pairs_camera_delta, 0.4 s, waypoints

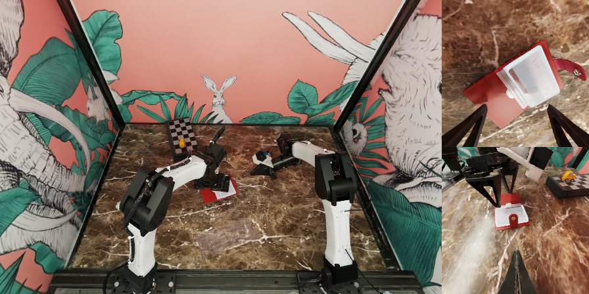R 139 114 972, -86 42 29, -16 -76 63, 0. L -26 169 941, 16 50 85, 98 5 -21, 92. Camera 878, 2 -63 -77

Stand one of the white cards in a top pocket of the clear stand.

R: position x=-34 y=+18 z=-8 rotation rx=-0.5 ry=-5.5 rz=-3.6 | L: position x=-1 y=-26 z=-15 rotation rx=+13.9 ry=+18.8 rz=+11.1 grip=+1
